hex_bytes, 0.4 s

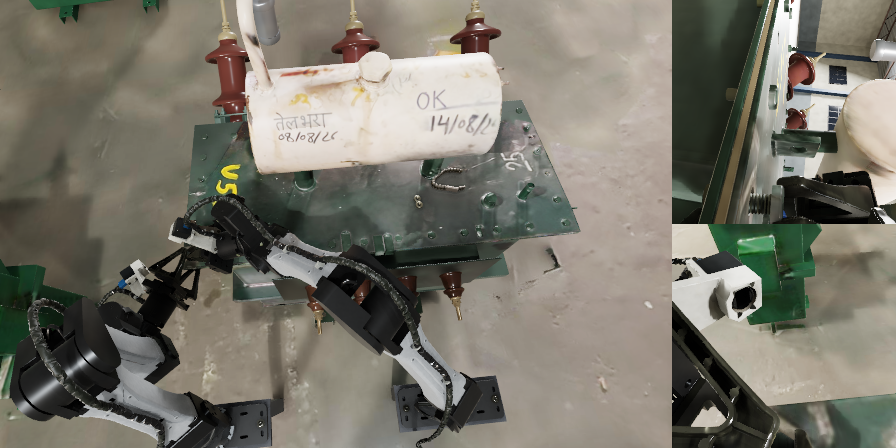R -318 777 255, -89 46 -4, 0 10 100, 15. L -325 779 239, 38 13 92, -2 -99 15, 77. Camera 803, -1 92 38, 100 1 0

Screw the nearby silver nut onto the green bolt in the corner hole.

7FC8088038297ED7F4FFF7FC7FF7FE7F17FE8132EC
